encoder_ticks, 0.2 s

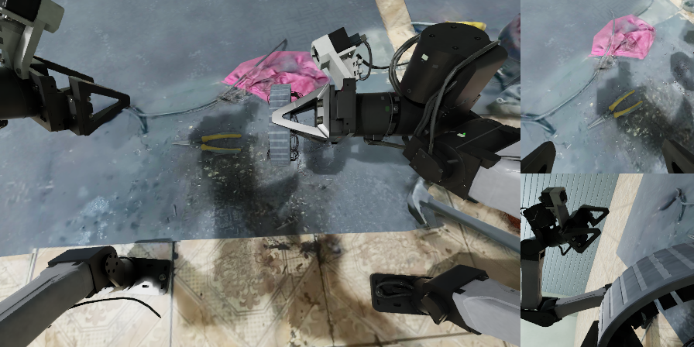R joints 28 77 45 18 -61 58, 239 -8 250, 0 99 -11, 32 -10 -94, 17. L joints 9 60 67 -57 33 22, 273 262 257, 60 -45 -66, -48 -86 15, 88. Camera 52 1 539, 33 5 -94, 6 -100 -3
2370,2926,2565,2254,1358,2711,17,2145,2733,2810,1396,2423,2297,88

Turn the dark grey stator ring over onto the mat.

2369,2911,2578,2320,1352,2707,0,2116,2696,2724,1540,2559,2339,83
